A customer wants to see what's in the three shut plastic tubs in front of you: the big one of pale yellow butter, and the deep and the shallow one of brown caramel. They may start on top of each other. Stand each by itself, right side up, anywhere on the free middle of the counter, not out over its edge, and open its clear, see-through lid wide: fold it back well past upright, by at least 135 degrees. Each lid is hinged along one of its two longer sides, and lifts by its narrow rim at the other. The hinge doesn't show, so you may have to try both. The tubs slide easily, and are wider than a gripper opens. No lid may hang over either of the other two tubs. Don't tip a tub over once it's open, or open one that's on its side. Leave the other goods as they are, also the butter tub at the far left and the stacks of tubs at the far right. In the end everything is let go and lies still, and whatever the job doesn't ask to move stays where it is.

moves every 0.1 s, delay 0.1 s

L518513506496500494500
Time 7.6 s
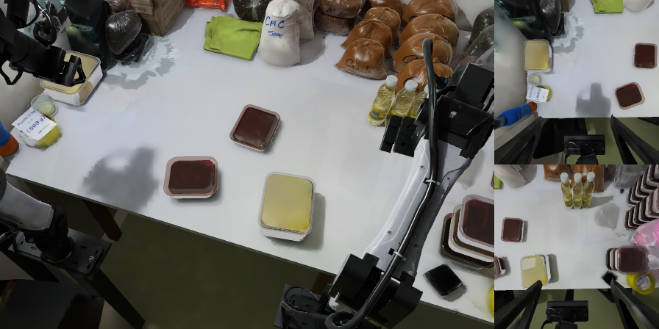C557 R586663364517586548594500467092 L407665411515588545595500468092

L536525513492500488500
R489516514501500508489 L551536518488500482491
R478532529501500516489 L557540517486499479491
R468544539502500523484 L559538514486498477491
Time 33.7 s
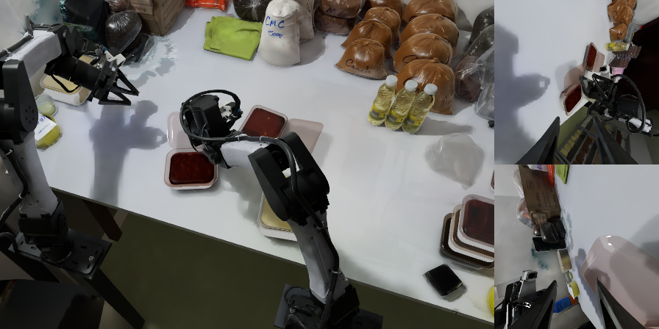C557 R467716429456544578521590461050 L434701427582557494557418496044

R501503499 L492494501499496501500
R501502499 L493496501499497501500
R501502499 L494499501498497500500
R501502499 L494502502
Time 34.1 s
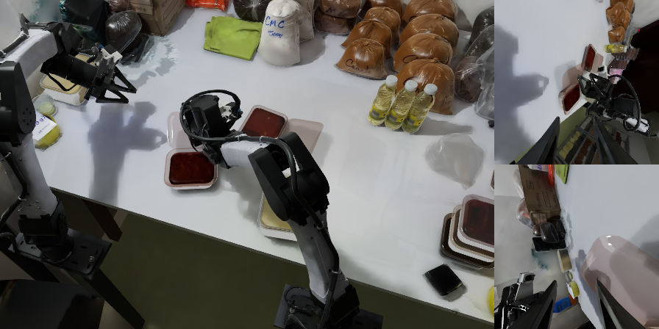C557 R467716429456544578521590461050 L433699426582557496557418497044

R501502499 L494502502
R501502499 L495502501
R500502499 L496502501
R500502499 L496502501
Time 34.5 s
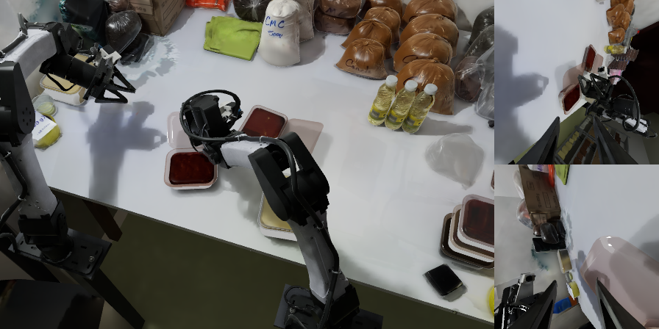C557 R468716430456544578521590461050 L433699427582557496557418499044

R500502499 L498501501
R499502499
R499502499
R499502499
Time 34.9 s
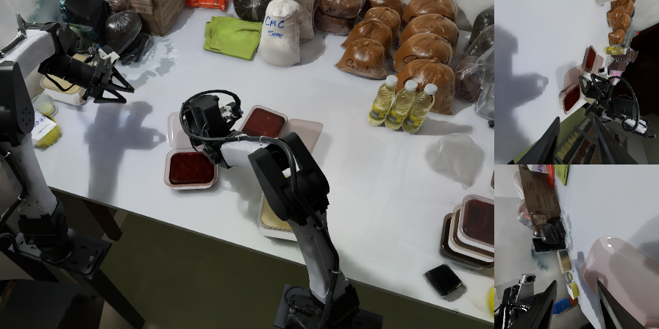C557 R468716430457544579521590461050 L432699427582557497557418500044

R499501499
R501486486 L513502489500499499500
R502470474 L527504478500497498500
R516462466501498500500 L538501468499496497500
R524449466504496504500 L544496463497495496500
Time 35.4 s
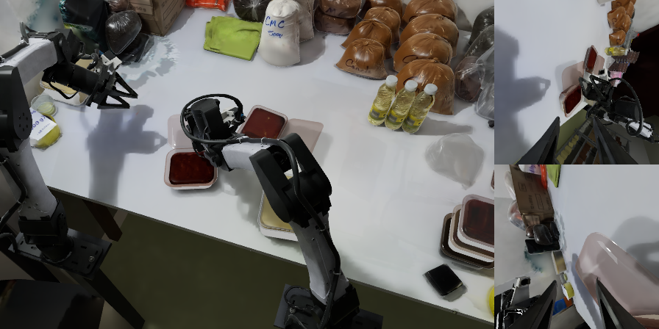C557 R471719423460551576526586456050 L438702422582557501557418497044

R538452468506494505491 L542497463495493496500
R547461470505492505491 L541501463492492496500
R555470472505492504490 L540503464491492497500
R553473471505490504494 L539506465490491498500
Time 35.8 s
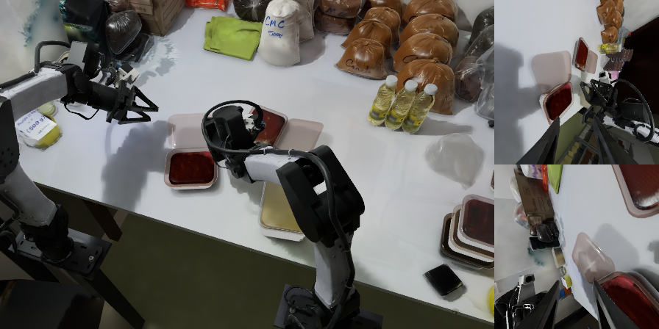C557 R488713413458551575526586455040 L453701410586551505551414496044

R550473468506488504492 L537508466491490499500
R548472468506487504494 L536509467491489500500
R547473467506487504492 L535509469492489500505
R546475466506486503494 L535510472493488501505
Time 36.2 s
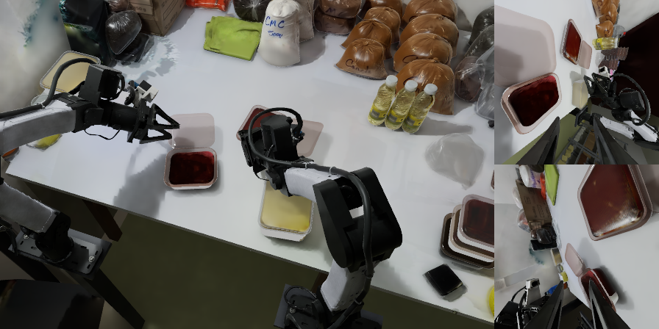C557 R510712404454552572527585455029 L467701397588547507547412499047

R546477465506485503492 L535511474494487501500
R545478465507485503494 L536511476495487501500
R544478464508484503492 L536512479496486500500
R542479464509483503494 L536512482497486500500
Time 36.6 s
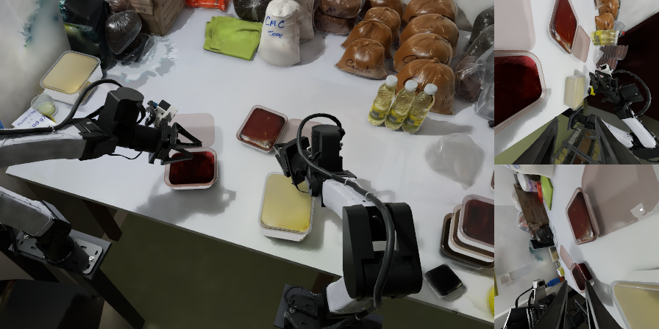C557 R531712393450555568527584452019 L481702385589544509544410503049

R538484462511481503492 L537518486497486501500
R534489461513480503494 L538524488497486502500
R530496457515479503495 L538527490498486502500
R528500458517478502500 L539525492499487502500
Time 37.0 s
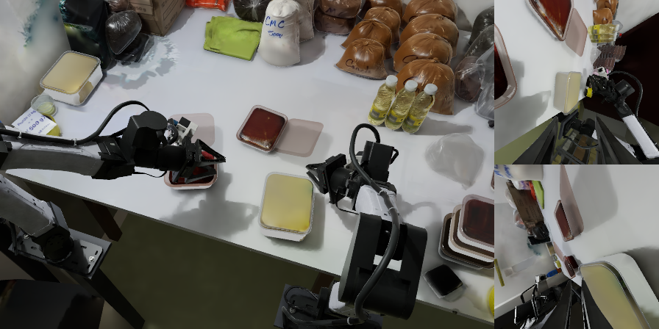C557 R548715380442555560527582450010 L494707376589543513542410508049

R527504461520478501500 L537523496500487501500
R532501470525479498500 L539517499502488499500
R526499487531483494493 L536513502503490498500
R519504497532486490493 L532516502502492498500
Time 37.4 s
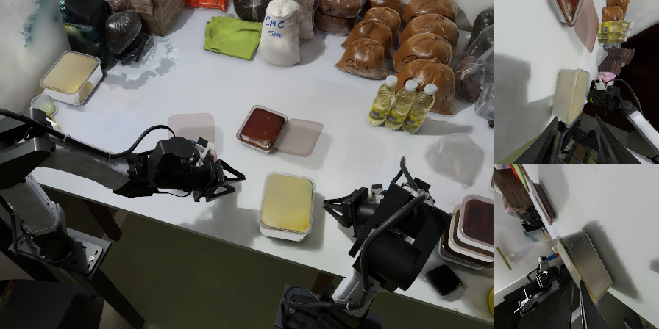C557 R556724363428549549524584451000 L505717372587545518544411512049

R503506505526490491500 L524516504502493498500
R495506510520495494500 L520516504502494498500
R490503510513498498500 L516511505502496498500
R486500505507499503500 L514507504502497498500
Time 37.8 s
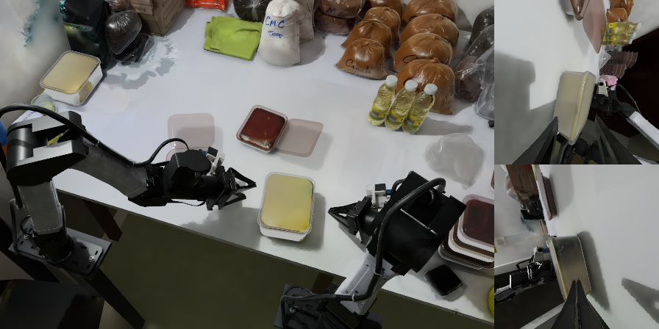C557 R557730363429547552537588470000 L510724372587545521543411514049

R490495505504501504500 L512501503503497498500
R494491505504501504500 L511497503503497498500
R496489505504501504500 L511495503503498498500
R497489506505501504500 L511495503503498498500
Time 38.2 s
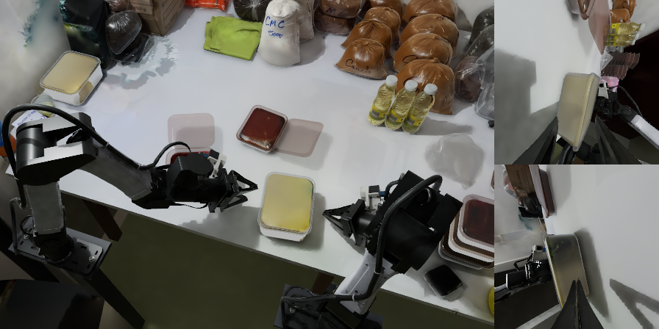C557 R555731363428547551536588470000 L510725372587545522543411514049

R497489506505501504500 L510496503502498498500
R497489506505501504500 L509497503502498498500
R498490505504501503500 L507497502502498499500
R498492503503501501500 L504498501
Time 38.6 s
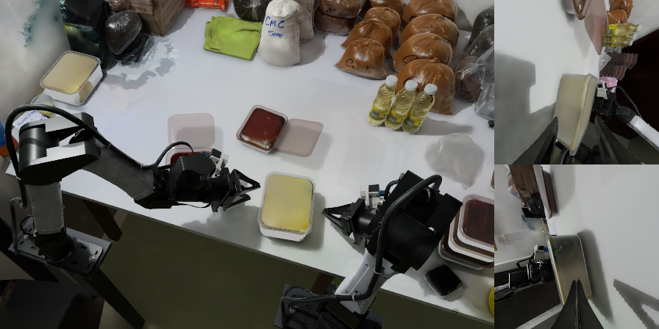C557 R555730364427544553533590471000 L512724373587544523542410513049

R499494502 L502498501
R500496501
R501498501
hold
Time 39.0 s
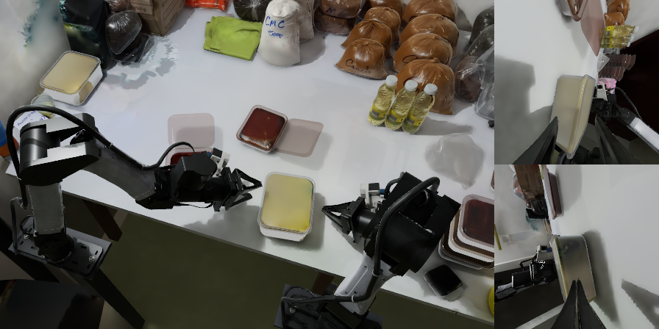C557 R554729365427543554532590472000 L513724373587543525541410513049

hold
hold
hold
hold
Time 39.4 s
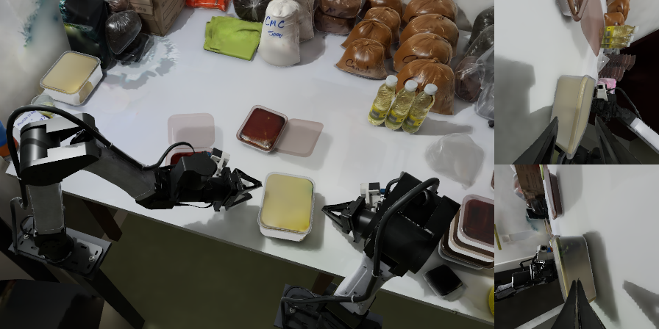C557 R554728365427543554533590473000 L513724373587543525541410513049

hold
L507500497
L514500495
L519499493
L519498493
L514493496
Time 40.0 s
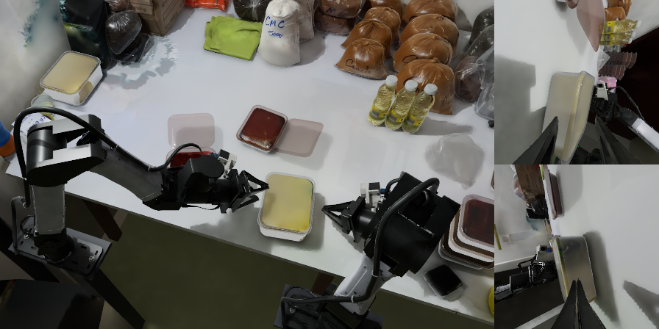C557 R554728365428543554533590473000 L519723371587543524542410512049

L510487498
L509481499
L510475498
L511470497500500496500
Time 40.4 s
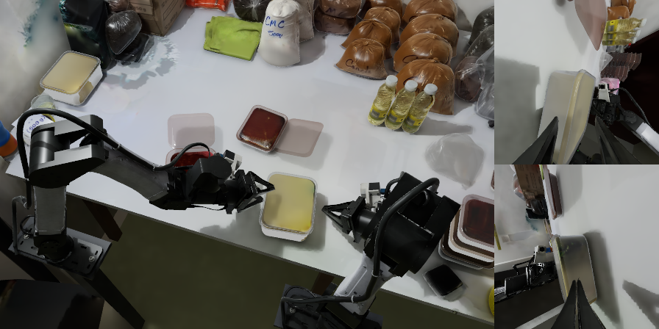C557 R554729365428543554533590472000 L520723371584548525546412513049

L511464496500501494500
L512458496501501493500
L514452496501501492500
L513453496501501490500
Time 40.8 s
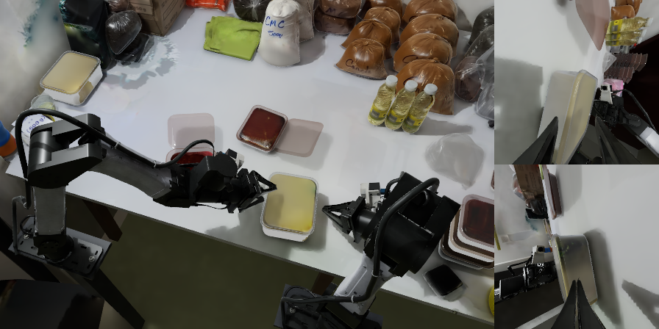C557 R554729365428543554533590472000 L521723371582552525550415514049

L512456496501501489500
L509461497501501490500
L508465498501501491500
L508465498501501491500
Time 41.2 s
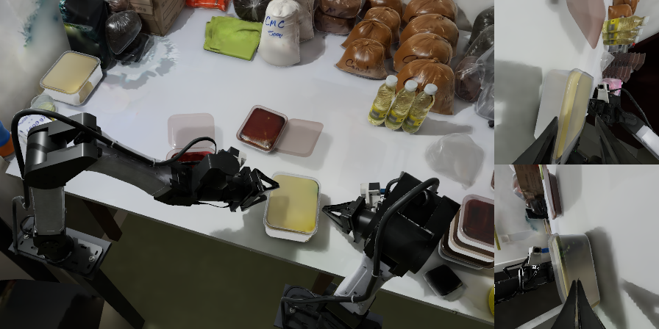C557 R554729365428543554533590472000 L522720370583551525549414514049

L508465498501501491500
L507470498501501492500
L504482498500501495500
L502495499
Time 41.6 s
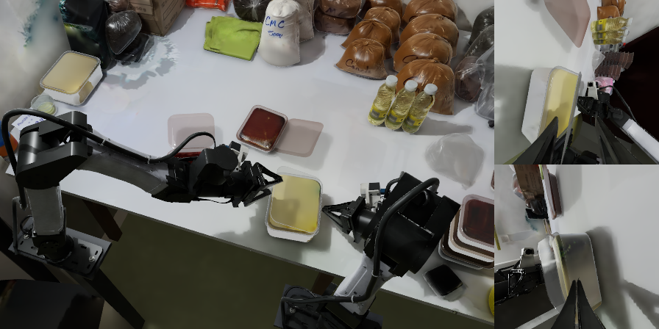C557 R554729365428543554533590472000 L524711370586544525542410512049

L500503500
L500503500
L500503500
L500503500
L500503500
L500503500
L500503500
L500503500
L500503500
L500503500
L499503500
L499503500
L500503500
L499503500
L499503500
L499503500
L503509499
L507515498
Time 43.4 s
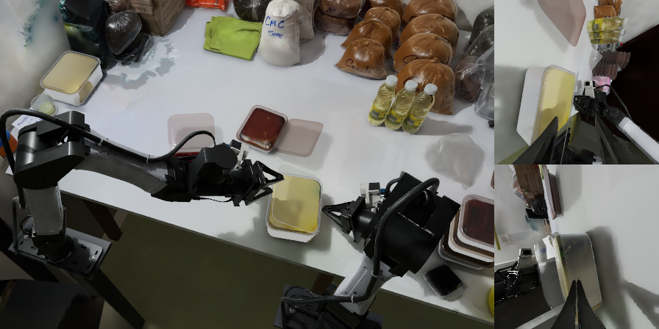C557 R554729365428543554533590472000 L525710370587542525541409512049

L513516497
L516513497
L517497496
L518483496501498503500
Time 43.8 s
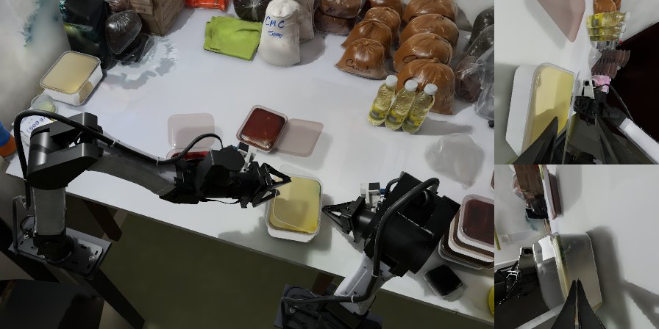C557 R554729365428543554533590472000 L530712369587543523541410513049

L522471496
L526466496
L519477498
L522482498
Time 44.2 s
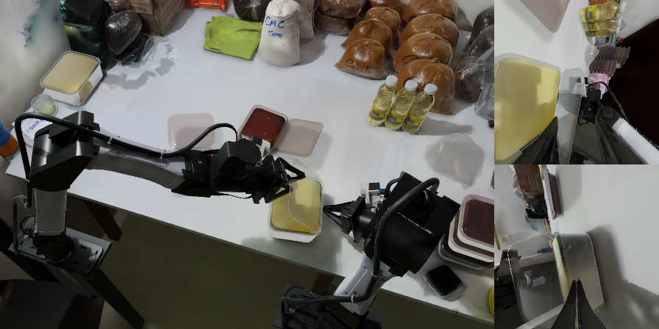C557 R554729365428543554533590472000 L538702367588543522541410512049

L526485497501497501500
L522488498501497501500
L525492497501497501500
L531493496501497501500
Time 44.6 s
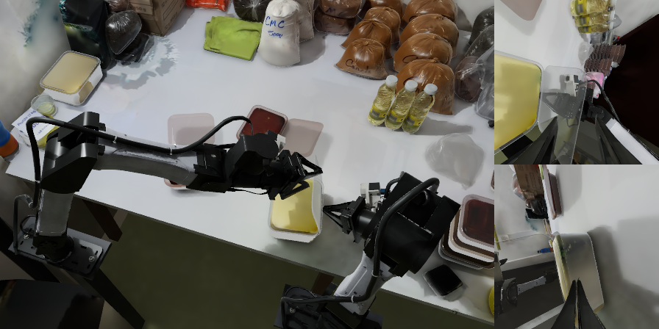C557 R554729365428543554533590472000 L546697366588543522541410513049

L525496497502497501500
L525501497502497501500
L529505497502497502500
L533509496501497502500
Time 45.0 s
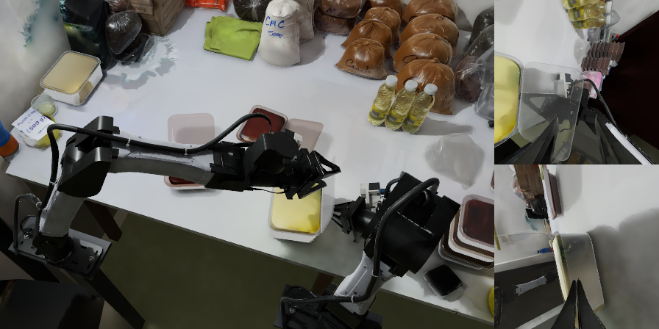C557 R554729365428543554533590472000 L556693365588541522539409512049

L529515495501497503500
R514495497496502496500 L520519497501497504500
R528490494492504491500 L512521498501497504500
R535489496493504487500 L507521499501497504500
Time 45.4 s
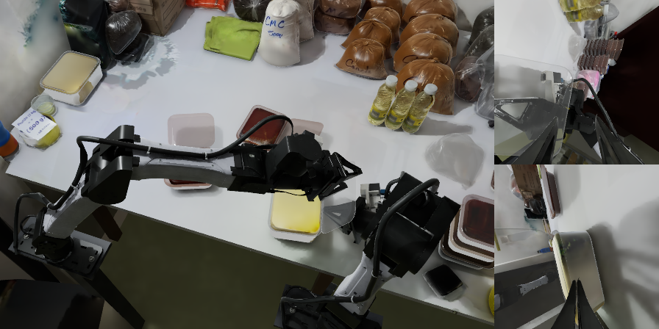C557 R556727363428546552533588466000 L565693363589540521538408512049

R544489498494504483500 L504523499502497505500
R546489495491504482500 L504525499502497505500
R543491494491504483500 L503525499502497505500
R544490494491504482514 L504528499501497505500
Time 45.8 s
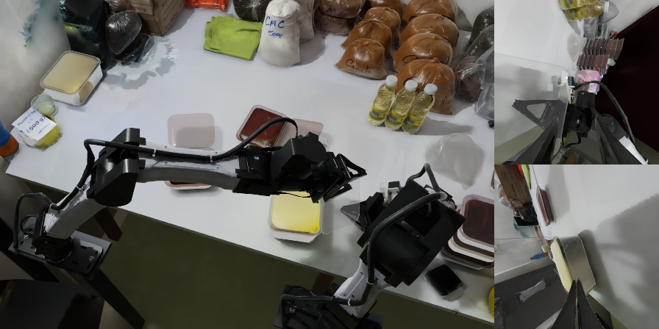C557 R568723362438560551543580458000 L567694363589540522538408512049

R545489492488505483505 L505531499501497505500
R543489493489505484500 L505532499501497506500
R541482495489508486505 L506536499502497506500
R538476496488511488511 L508538499502497506500
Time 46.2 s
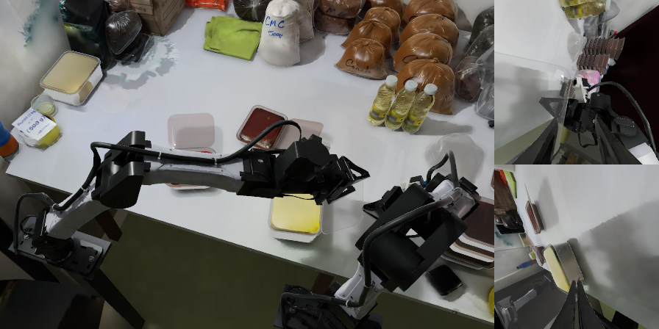C557 R578719360450573546552568449006 L569696363590539522537408513049

R536474498490512489506 L507539499502497506500
R533469501491514491520 L507541499501497507500
R529465502491517493520 L507541499501497507500
R527463504491518494509 L507541499501497507500
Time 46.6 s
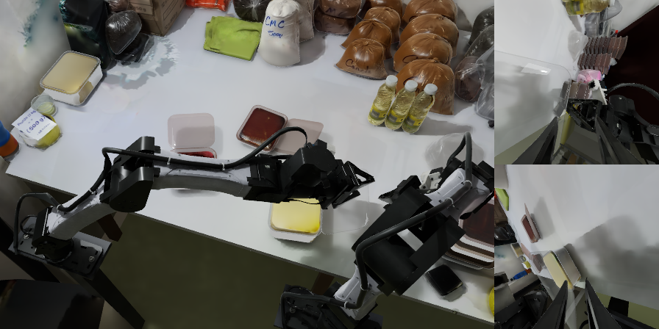C557 R587709361462581544552558438030 L573700362590538522536408513049

R521471503493515495500 L503538499502497507500
R518476502494513496520 L499534500502497507500
R516479501494512497520 L497530500502497507500
R515478502495511497509 L497529501502497507500
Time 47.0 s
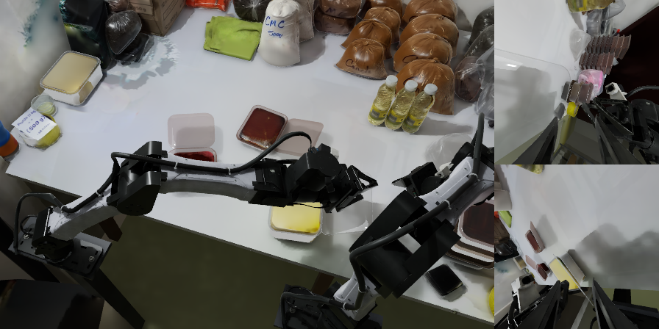C557 R592701362470585544546553428050 L575702362590539522537408513049

R514480503495509497500 L497529501502497507500
R511484503496508498500 L497529501502497507500
R510488503496507498500 L497526501501497506500
R509491502496506499500 L497520501501498505500
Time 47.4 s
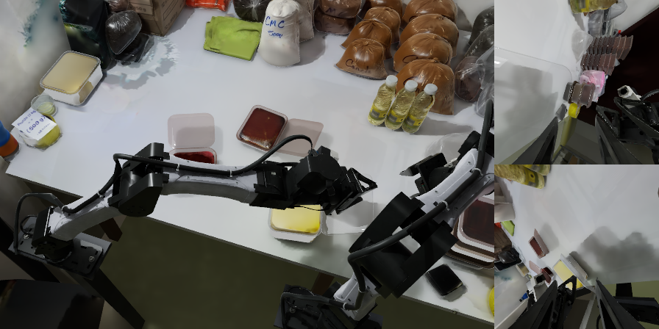C557 R594695363476587544542550424050 L575706362588541523539409512049

R509491502496506499500 L497512502501499503500
R509492502496505499500 L498507502
R509493502496505499500 L498505502
R508497502497504500500 L498505502
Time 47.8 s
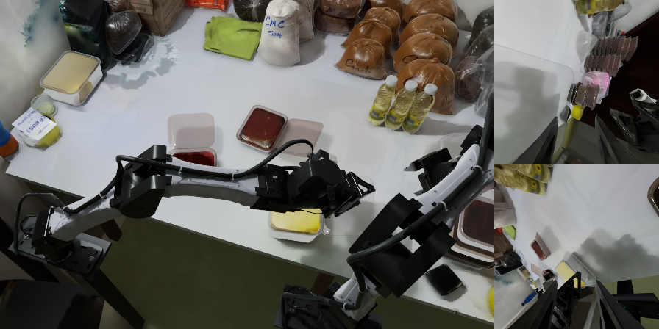C557 R595691363479588543540548422050 L575708362588542524540409512049

R507500502497503500500 L498505501
R506502501497503501500 L498505501
R505501501497502501500 L498505501
R505501501497502500500 L499503501
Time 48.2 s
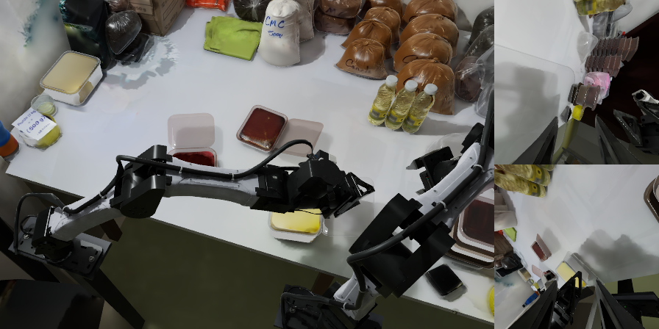C557 R596691363479588543539548421050 L574709362587543525541410512049

R506501502497502500500
R505502501
R503501500
hold
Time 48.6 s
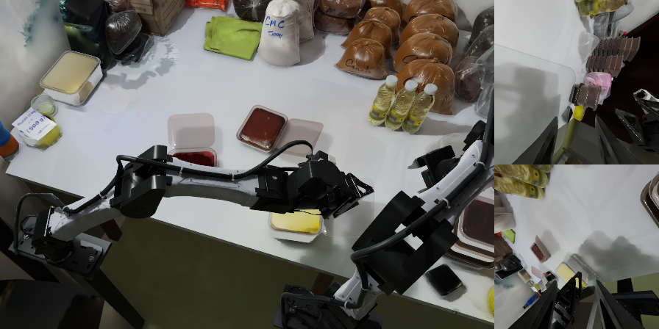C557 R597692364480589541538546420050 L574709362587543525541410512049

hold
hold
hold
hold
R500500500500500500514 L488485501
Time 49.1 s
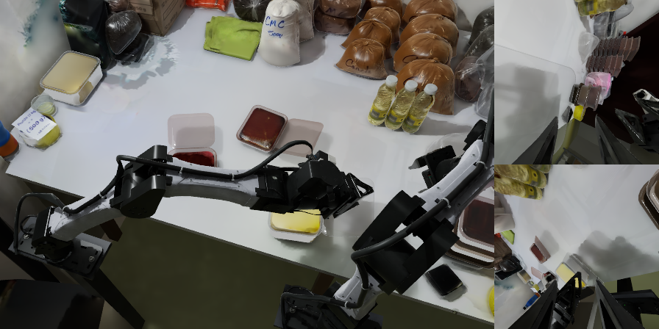C557 R597691364480589541538546419050 L574710362587543525541410512049

R499500500500500500514 L476470503
R499500500500500500521 L464453506501501501506
R500500500500500500515 L459433509502501499506
R500500500501500500517 L456423515503502499512
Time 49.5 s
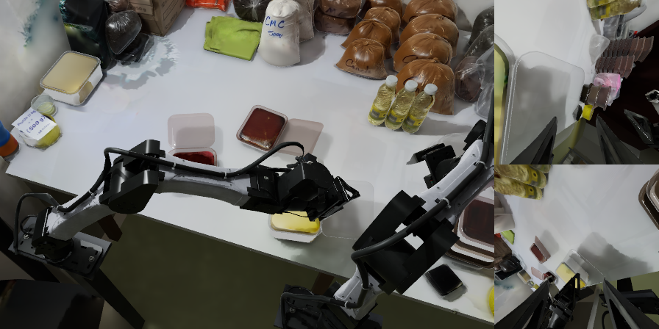C557 R597691364480589541538546419077 L563713362581553524552415511055

R500500500501500500510 L452419518505503499509
R500500500500500500509 L450423518506504501514
R499500500500500500505 L449430516506504502510
L449436514507505503514
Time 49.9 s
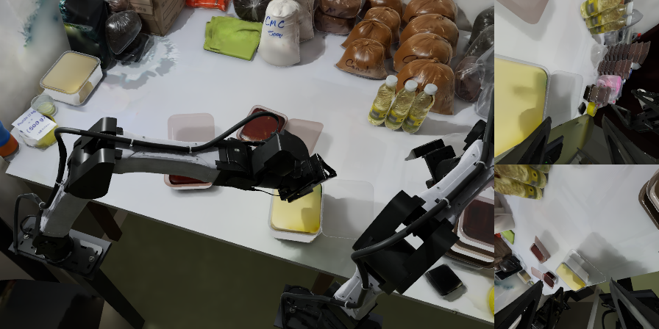C557 R597691364480589541538546419091 L545699368575561525561421507073

L448438514507505503510
L453441513506505502511
L459443513506505500507
L470451509505504498506
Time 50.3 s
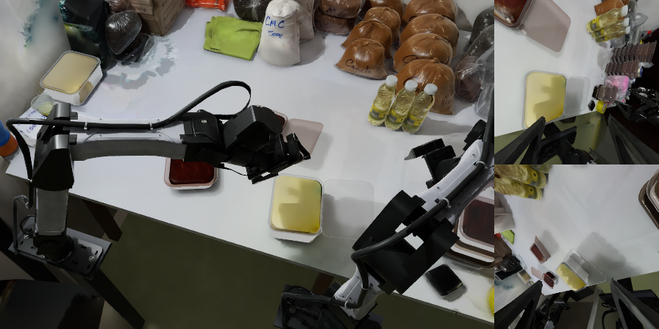C557 R597691364480589541538546419091 L529689372568569526571429501089

L477459506504503497500
L486466503503502496500
L492470501502502494500
L495471501501501493500
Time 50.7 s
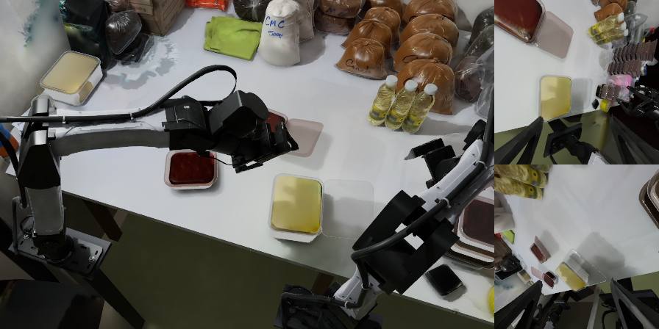C557 R597691364480589541538546419091 L524686373566570526573432497091

L496470501501500493500
L496468502501500492500
L497468502500500492500
L497471501500500493500
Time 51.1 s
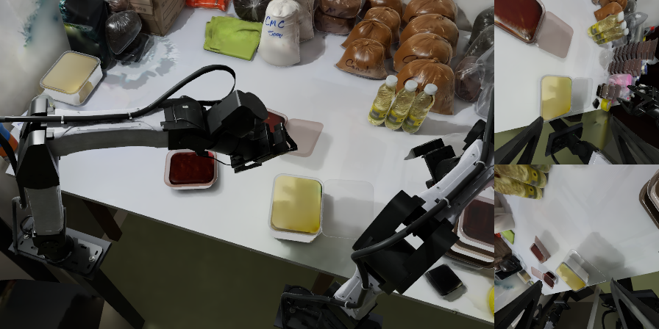C557 R597691364480589541538546419091 L523683373568569526572431496091

L499481500500500495500
L502490500
L503495500
L503496500
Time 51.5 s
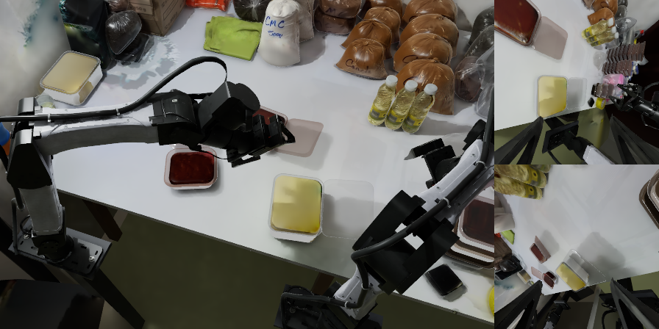C557 R597691364480589541538546419091 L522680373570567526570429496091

L503495501
L502497501
L502499500
L501501500
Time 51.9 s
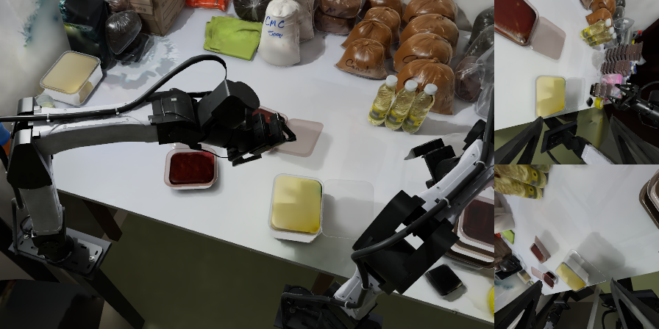C557 R597691364480589541538546419091 L523678373571566526569428496091

hold
hold
hold
hold
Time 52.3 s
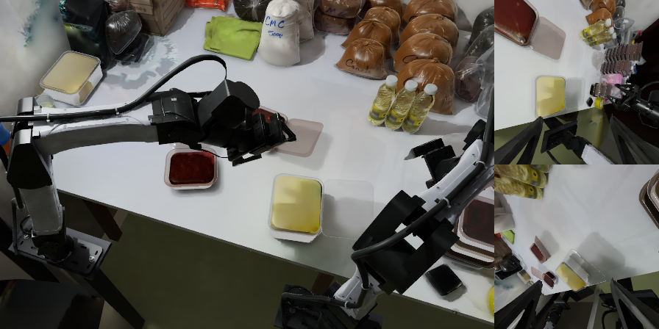C557 R597691364480589541538546419091 L523678373571566526569428496091

hold
hold
hold
hold
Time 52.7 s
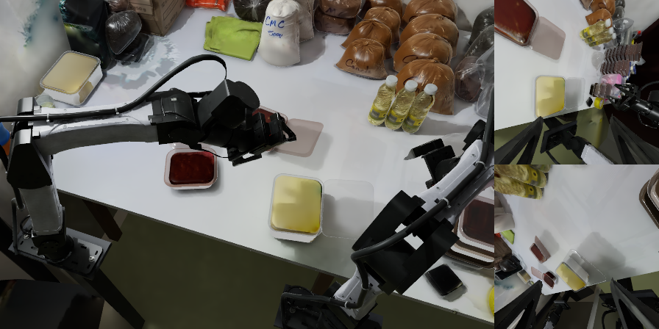C557 R597691364480589541538546419091 L523678373571566526569427496091

hold
hold
hold
